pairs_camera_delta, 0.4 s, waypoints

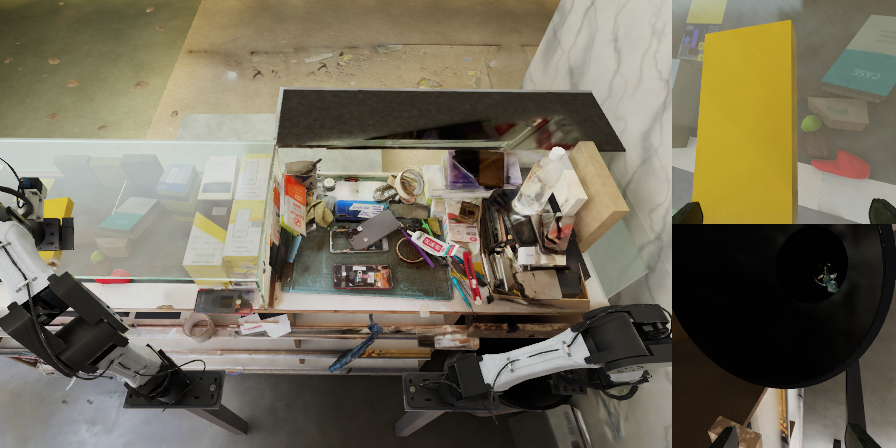R 569 385 1008, -2 29 96, -1 96 -29, 59. L -633 22 831, -31 2 95, 95 -2 31, 92. Camera 938, 1 -56 -83

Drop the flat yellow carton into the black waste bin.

R: position x=+0 y=+0 z=+0 rotation rx=-0.2 ry=+0.7 rz=+0.2 grip=+1 | L: position x=-15 y=-12 z=-2 rotation rx=+1.5 ry=-0.1 rz=+2.0 grip=+1
